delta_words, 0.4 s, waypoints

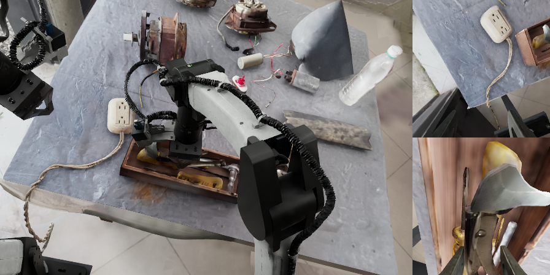R 55 656 295, -3 98 -18, 3 18 98, 40. L -226 504 319, 18 96 22, 82 -2 -58, 58. Camera 717, 15 87 47, 99 -17 0

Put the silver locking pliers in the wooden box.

R left 3 up 18 near 6 tipnear 2 cw 1 tipleft 2 close 40 L left 1 up 13 away 3 tipaway 2 ccw 1 open 1
